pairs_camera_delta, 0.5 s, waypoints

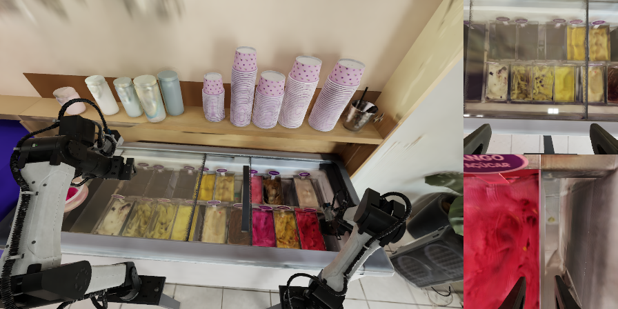R 461 379 927, -3 48 87, 100 7 -1, 28. L -367 56 604, 0 26 97, 100 4 -1, 94. Camera 836, 3 -68 -73

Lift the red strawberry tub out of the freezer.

R: position x=-5 y=+38 z=+39 rotation rx=-0.2 ry=+0.1 rz=+0.0 grip=-1 | L: position x=+0 y=+0 z=+0
